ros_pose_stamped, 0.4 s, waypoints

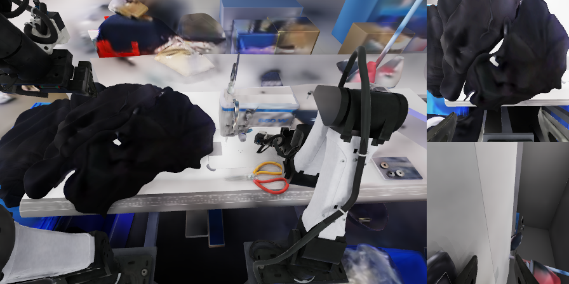R 414 -301 28, 94 -13 -32, 32 -4 95, 38. L 278 262 310, 45 1 -89, -1 -100 -1, 92. Camera -80 -9 565, 64 -5 -76, -5 -100 2
right_pose: {position: {x: 0.4144, y: -0.3010, z: 0.0284}, orientation: {x: 0.612, y: 0.533, z: 0.382, w: 0.441}}
right_gripper: {position: 0.0384}
left_pose: {position: {x: 0.2777, y: 0.2616, z: 0.3103}, orientation: {x: -0.973, y: 0.008, z: -0.231, w: 0.006}}
left_gripper: {position: 0.0918}

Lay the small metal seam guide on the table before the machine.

right_pose: {position: {x: 0.3718, y: -0.3154, z: 0.0171}, orientation: {x: 0.652, y: 0.566, z: 0.330, w: 0.382}}
right_gripper: {position: 0.0387}
left_pose: {position: {x: 0.2777, y: 0.2616, z: 0.3104}, orientation: {x: -0.973, y: 0.008, z: -0.232, w: 0.006}}
